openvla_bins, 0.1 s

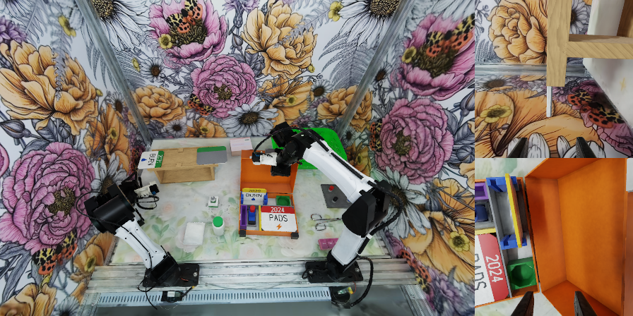R 149 49 820, -21 41 89, 15 -88 45, 35. L -458 87 915, -5 -74 68, 4 67 74, 41. Camera 881, 0 -65 -76

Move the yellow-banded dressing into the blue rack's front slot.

127 132 133 125 125 129 97 128 129 128 128 128 127 113
